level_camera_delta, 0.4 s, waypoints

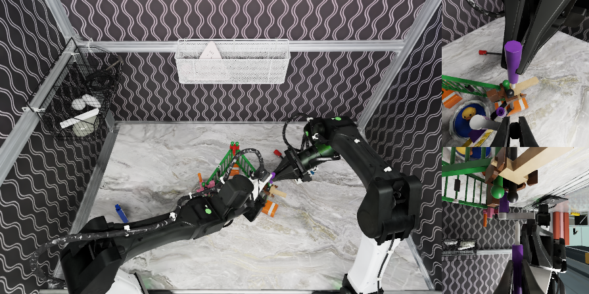R 157 663 425, -83 51 -23, 29 3 -96, 10. L 112 702 389, 63 53 56, 66 0 -75, 12. Camera 891, -1 78 63, 100 1 0

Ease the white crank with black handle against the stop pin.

R474506509501497503490 L490501503500497501488
